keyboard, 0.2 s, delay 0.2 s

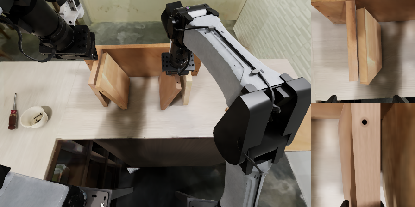R 68 427 361, -1 97 24, 100 0 2, 29. L -200 290 309, 1 92 39, 100 1 -3, 59. Camera 578, -1 88 48, 100 1 0

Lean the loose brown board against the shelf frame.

R> d7 r28
